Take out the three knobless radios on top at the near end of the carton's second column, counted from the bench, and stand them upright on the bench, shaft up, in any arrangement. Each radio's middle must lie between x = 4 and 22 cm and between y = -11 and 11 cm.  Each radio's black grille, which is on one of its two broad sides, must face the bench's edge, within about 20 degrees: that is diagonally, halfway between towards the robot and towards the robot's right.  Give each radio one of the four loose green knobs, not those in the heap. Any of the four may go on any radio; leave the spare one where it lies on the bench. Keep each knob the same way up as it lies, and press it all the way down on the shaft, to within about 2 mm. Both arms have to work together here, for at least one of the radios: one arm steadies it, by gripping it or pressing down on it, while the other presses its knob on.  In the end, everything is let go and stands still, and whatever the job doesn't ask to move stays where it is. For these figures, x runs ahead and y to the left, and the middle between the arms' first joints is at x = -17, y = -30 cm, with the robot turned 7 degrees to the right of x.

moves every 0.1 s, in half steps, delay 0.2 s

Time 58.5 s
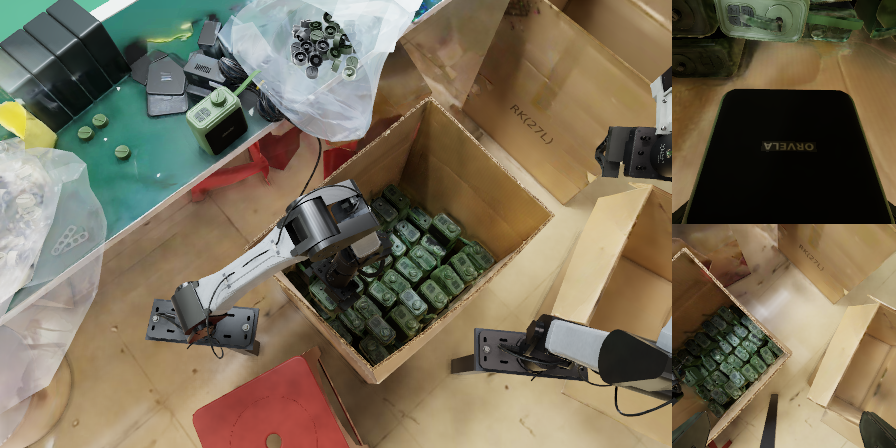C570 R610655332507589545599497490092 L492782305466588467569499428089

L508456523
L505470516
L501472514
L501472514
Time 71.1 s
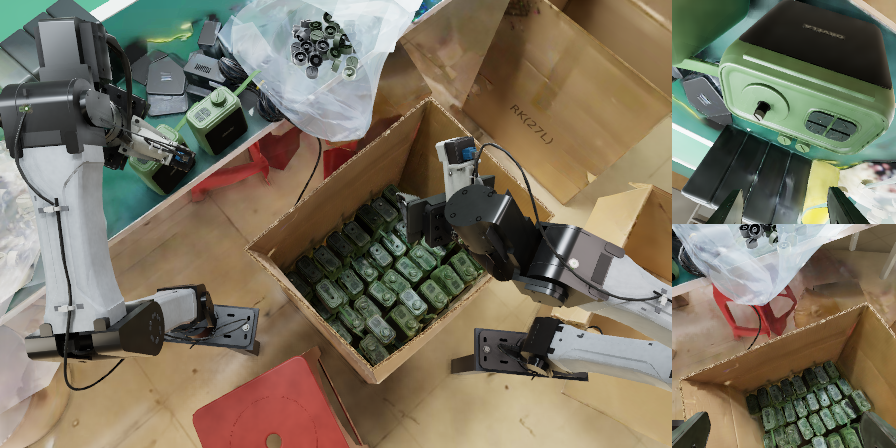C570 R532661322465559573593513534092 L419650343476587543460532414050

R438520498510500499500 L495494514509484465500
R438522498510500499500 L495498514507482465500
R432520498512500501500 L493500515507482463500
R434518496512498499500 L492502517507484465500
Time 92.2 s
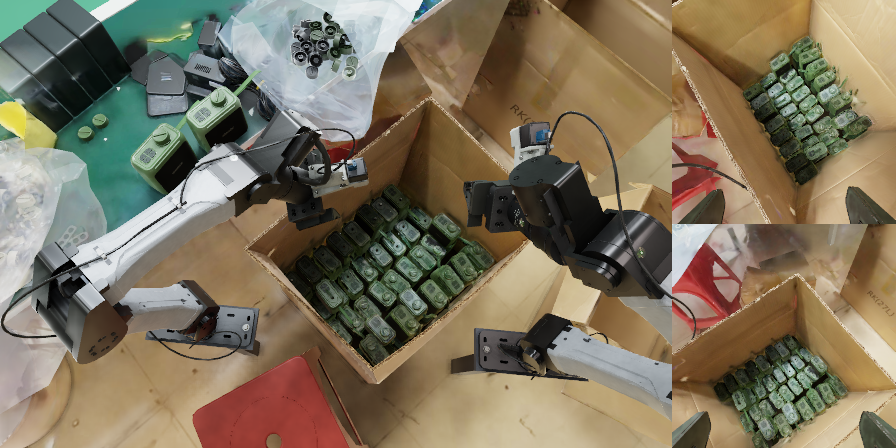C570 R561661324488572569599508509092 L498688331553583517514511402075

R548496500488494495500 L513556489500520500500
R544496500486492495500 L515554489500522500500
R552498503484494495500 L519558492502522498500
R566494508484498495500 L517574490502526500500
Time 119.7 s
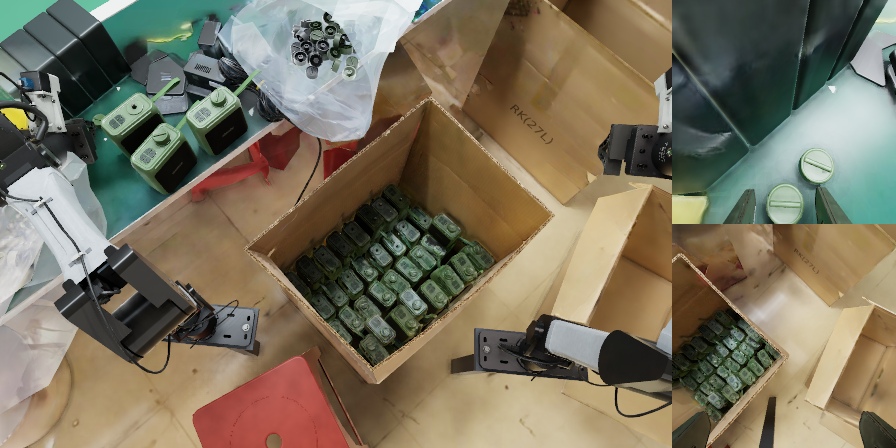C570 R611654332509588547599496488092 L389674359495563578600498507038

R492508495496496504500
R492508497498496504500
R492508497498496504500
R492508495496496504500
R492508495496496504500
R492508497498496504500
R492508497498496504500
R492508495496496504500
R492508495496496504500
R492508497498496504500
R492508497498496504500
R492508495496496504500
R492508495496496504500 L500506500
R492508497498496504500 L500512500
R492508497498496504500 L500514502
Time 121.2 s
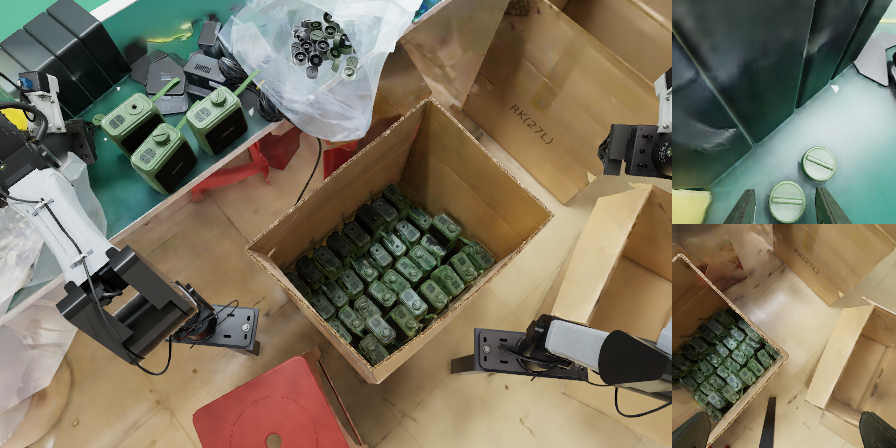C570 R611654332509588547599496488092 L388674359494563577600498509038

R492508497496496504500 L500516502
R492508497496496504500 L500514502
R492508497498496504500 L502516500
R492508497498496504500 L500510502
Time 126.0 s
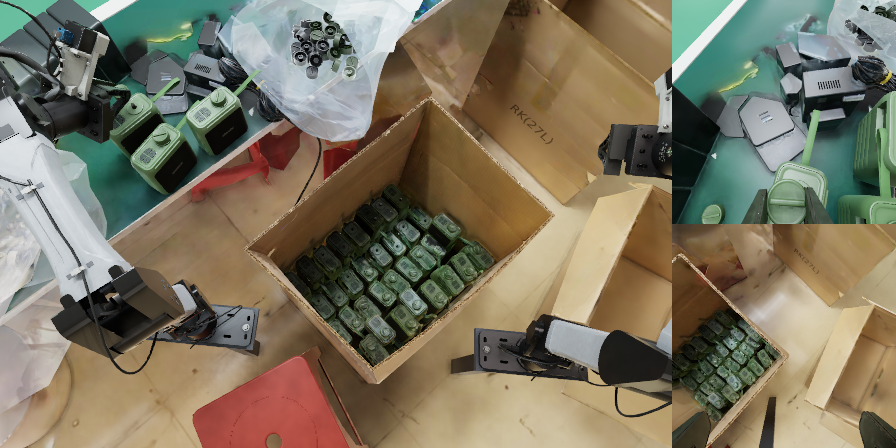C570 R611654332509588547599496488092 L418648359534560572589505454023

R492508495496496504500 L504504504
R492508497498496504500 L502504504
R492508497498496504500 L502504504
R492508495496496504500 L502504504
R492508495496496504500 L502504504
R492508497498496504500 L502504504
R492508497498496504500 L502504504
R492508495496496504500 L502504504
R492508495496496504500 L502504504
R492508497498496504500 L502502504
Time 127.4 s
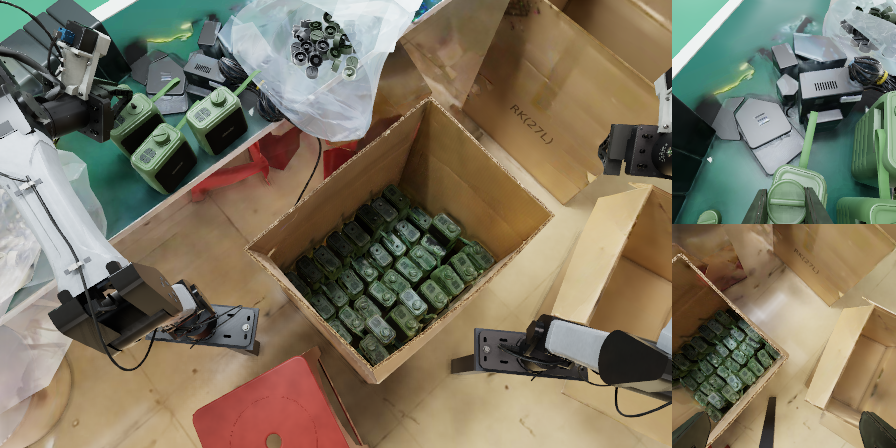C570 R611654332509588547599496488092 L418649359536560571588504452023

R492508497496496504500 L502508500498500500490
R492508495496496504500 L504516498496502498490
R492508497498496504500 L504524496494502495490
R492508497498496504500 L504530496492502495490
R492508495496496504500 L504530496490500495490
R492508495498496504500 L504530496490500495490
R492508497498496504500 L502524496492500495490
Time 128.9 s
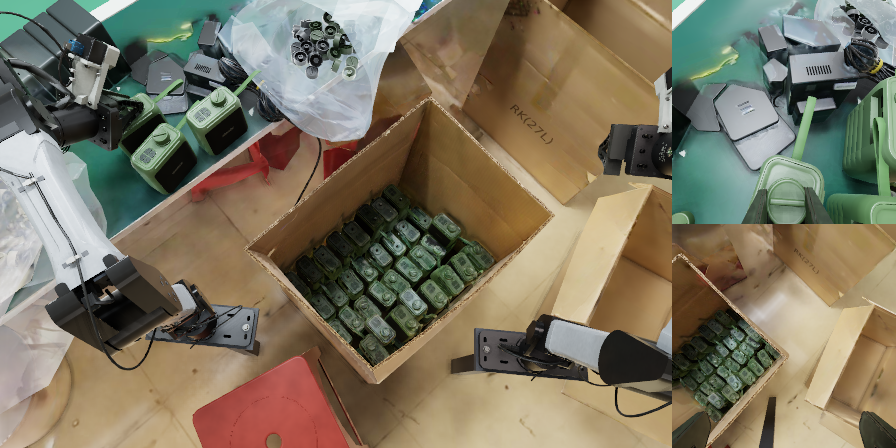C570 R611654332509588547599496488092 L420655358541562567587496450023

R492508495496496504500 L496528498490498499490
R492508495496496504500 L496528498490498499490
R492508497498496504500 L496528498490498499490
R492508497498496504500 L496528498490498499490
R492508495496496504500 L494526497490498499490
R492508495496496504500 L494526497490498499490
R492508497498496504500 L496526498490498499490
R492508497498496504500 L494526499490496499490
R492508495496496504500 L494526497490496499490
R492508495496496504500 L494528497490496499490
R492508497498496504500 L494528497490496499490
R492508497498496504500 L494528497490496499490
R492508495498496504500 L494528497490496499490
R492508495496496504500 L494528497490496499490
R492508495496496504500 L494528497490496499490
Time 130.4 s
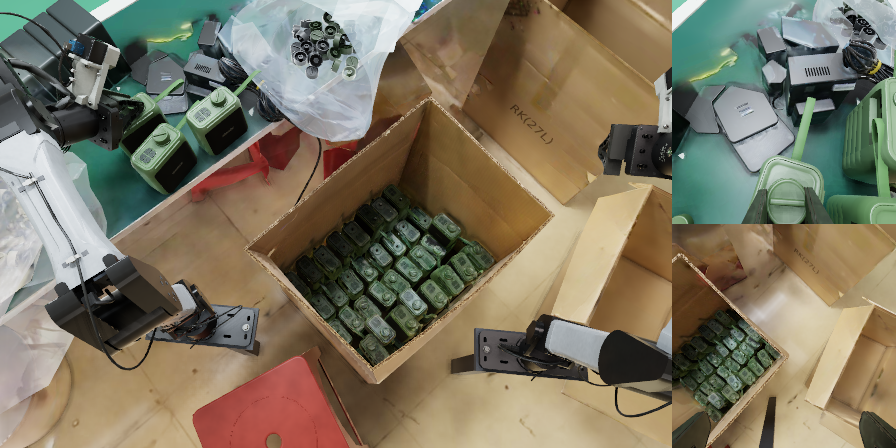C570 R611654332509588547599496488092 L420655358542561567586496450023

R492508497498496504500 L494528497488496499490
R492508497498496504500 L494528495488496499490
R492508495496496504500 L494528497490496499490
R492508495496496504500 L492526497490496499490
R492508497498496504500 L494528495488496499490
R492508497498496504500 L492528497488496499490
R492508497498496504500 L492526497490496499490
R492508495496496504500 L492526497490496501490
R492508495496496504500 L496514498494498499490
R492508497498496504500 L498502498500500500490
R492508497498496504500 L498502498500500500520
R492508495498496504500 L498504498498500500520
R492508495496496504500 L498502498498500500515
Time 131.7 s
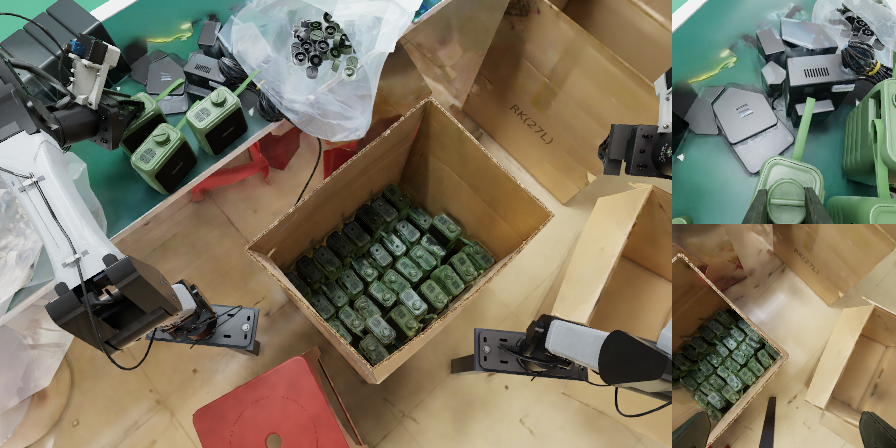C570 R611654332509588547599496488092 L420655359542561567586496449025

R492508495496496504500 L496502500
R492508497498496504500 L494504499
R492508497498496504500 L494504499
R492508495496496504500 L494484501504496504500
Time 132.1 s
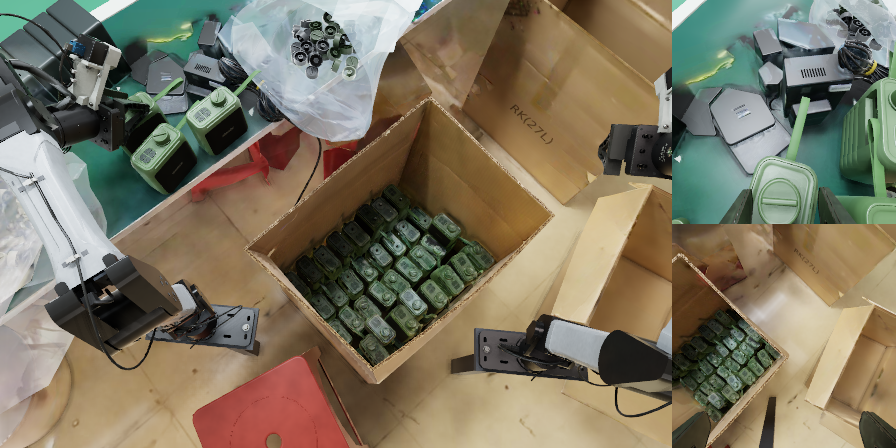C570 R611654332509588547599496488092 L421655358543561567586496448042

R492508497496496504500 L492464503509496507500
R492508497498496504500 L492442499513496511500
R492508497498496504500 L494420495519496516500
R492508495498496504500 L505412466505490516500
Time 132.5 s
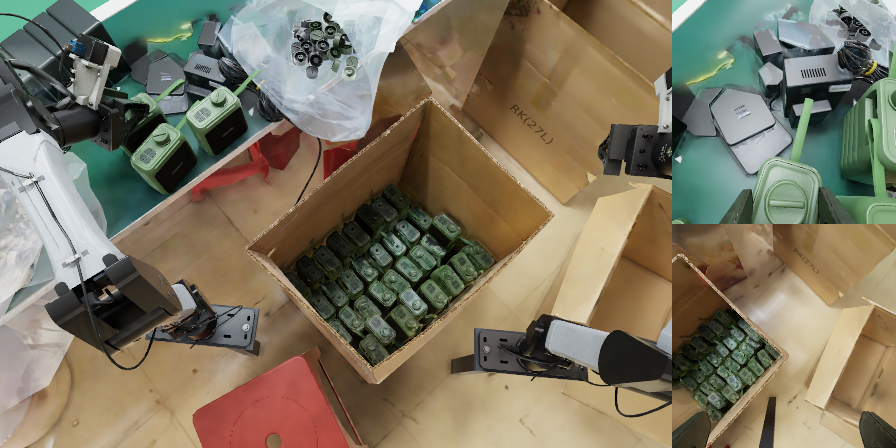C570 R611654332509588547599496488092 L421654358543560567586496448042

R492508495496496504500 L514414437487484515500
R492508497496496504500 L515414427492480523500
R492508497498496504500 L512422431503480530500
R492508497498496504500 L510442439507480529500
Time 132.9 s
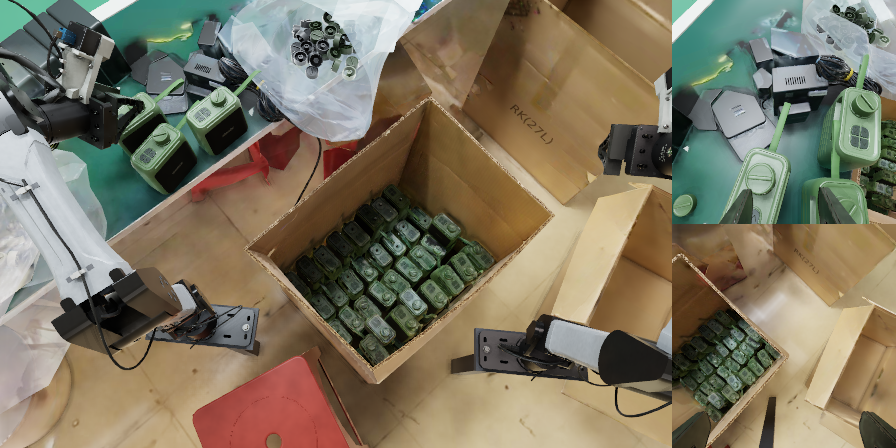C570 R611654332509588547599496488092 L423643352539565566587498451042

R492508497496496504500 L507448444512480527500
R492508495496496504500 L501462464510484519500
R492508497498496504500 L496474480507488511500
R492508497498496504500 L495482491503492506500
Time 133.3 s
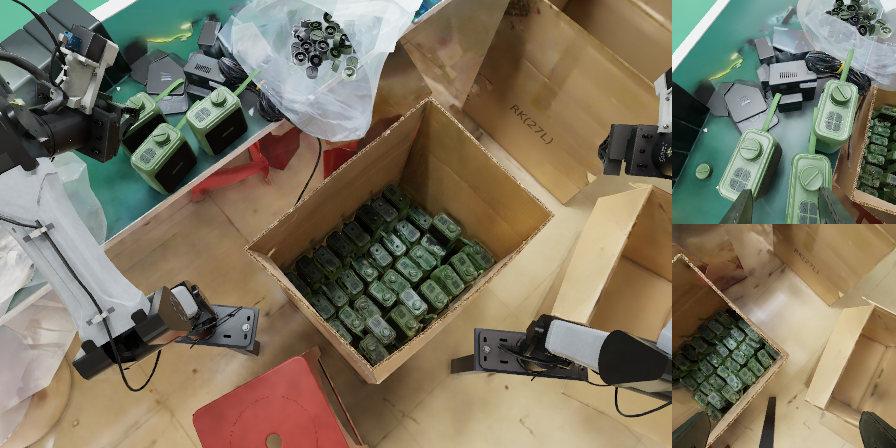C570 R611654332509588547599496488092 L426635343526567569589510456042

R492508497498496504500 L497484494504494504500
R492508495498496504500 L496484496506494505500
R492508495496496504500 L496484496506494505500
R494508495496496504500 L496484496506494505500
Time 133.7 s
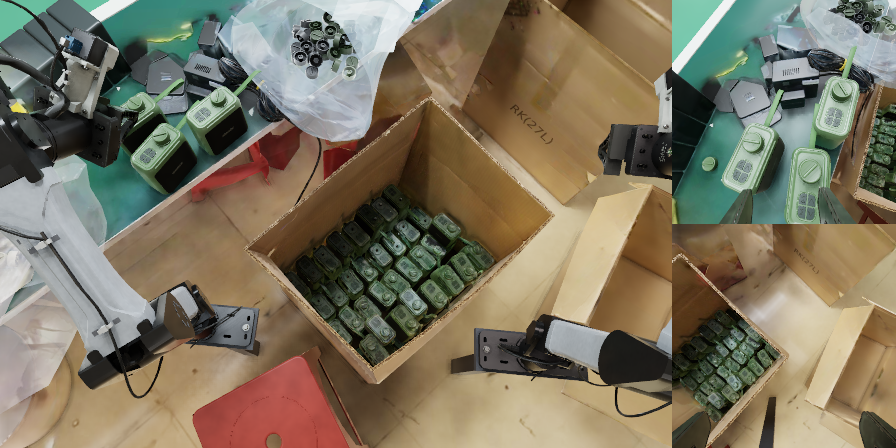C570 R611654332509588547599496489092 L426635341523568570590512458042

R494508497 L496484496506494505500
R494508497 L498484496506494505500
R494508497 L498484496506494505500
R494508497 L498484496506496505500
R494508497 L496482496506496505500
R494508497 L498482496506496505500
R496508498 L496482496506496505500
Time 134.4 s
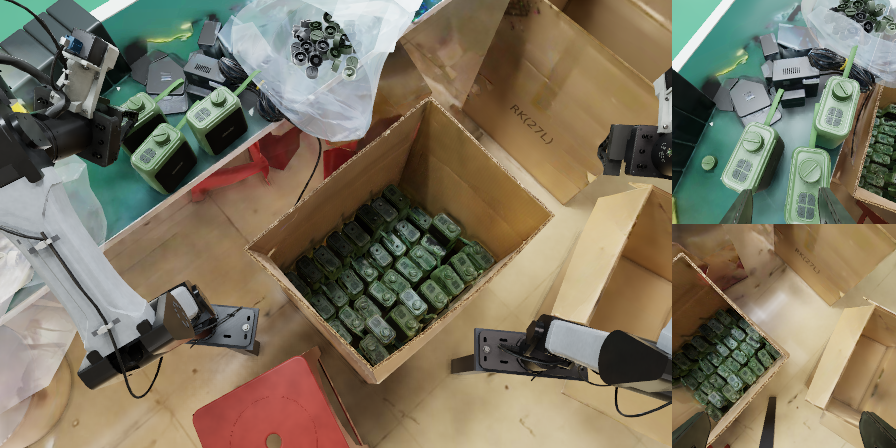C570 R611654332509588546599496489092 L426635341523568570590511459042

R498506498 L496482496506496505500
R498504498 L498482496506496505500
R498504498 L498482496506496505500
R500504500 L496482496506496505500
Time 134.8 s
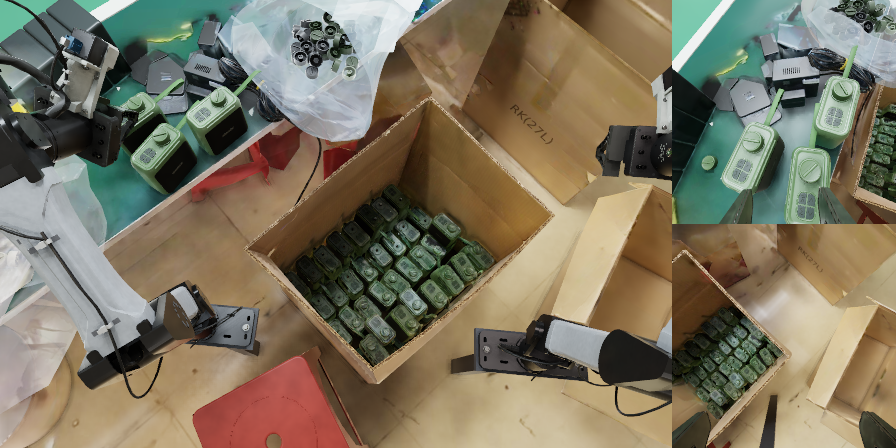C570 R610654332507589546599497490092 L426635341523568570590511459042

R500504500 L496482496506496505500
L498482496506496505500
L498482496506496505500
L496482496506496505500
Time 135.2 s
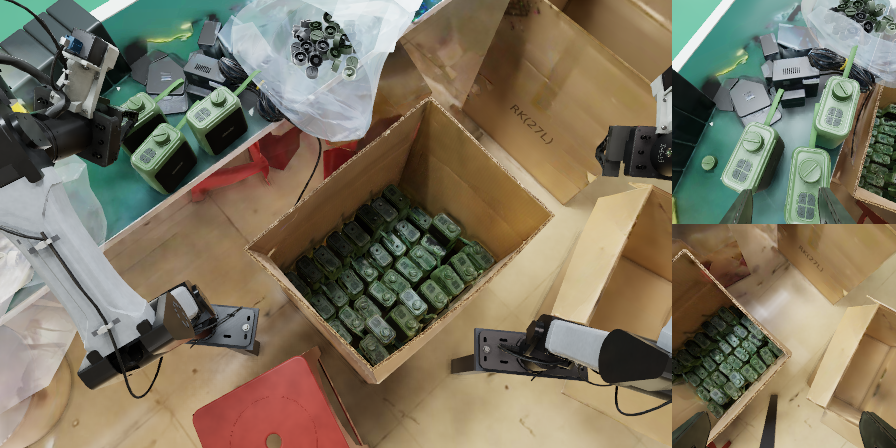C570 R610654332507589546599497490092 L426635341523568570590511459042

L498482496506496505500
L496482496506496505500
L498482496506496505500
L498482496506496505500
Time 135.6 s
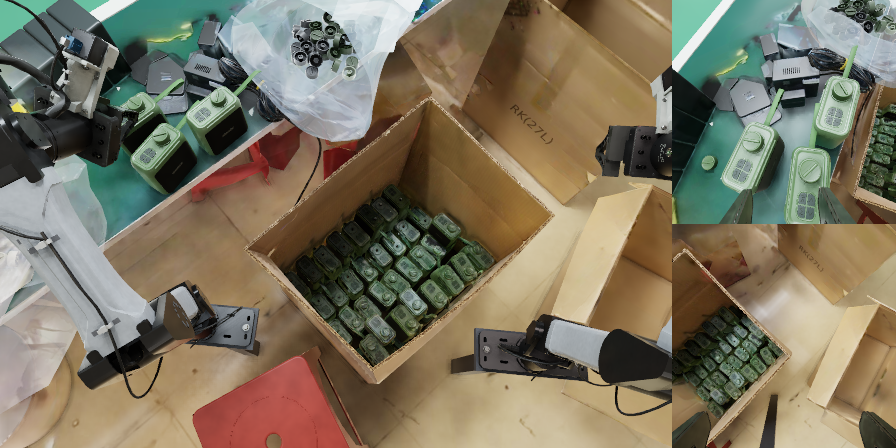C570 R610654332507589546599497490092 L426635341523568570590511459042

L496482496506496505500
L498482496506496505500
L498482496506496505500
L496482496506496505500
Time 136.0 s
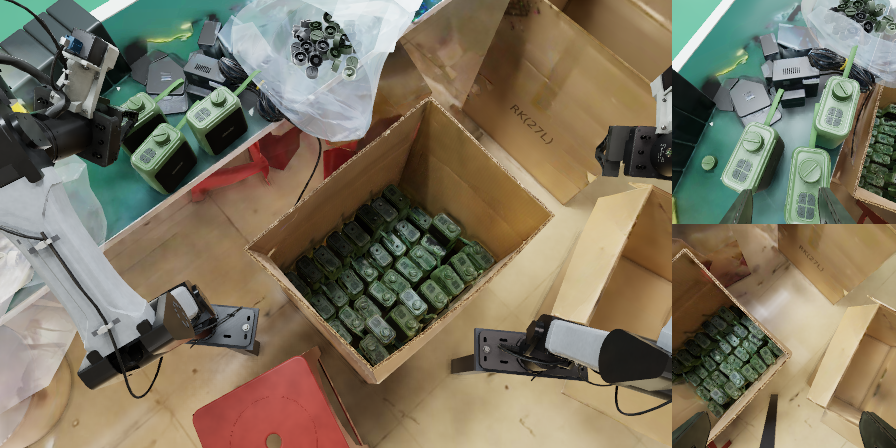C570 R610654332507589546599497490092 L426635341523568570590511459042

L496482496506496505500
L498482496506496505500
L498482496506496505500
L496482496506496505500
L496482496506496505500
done
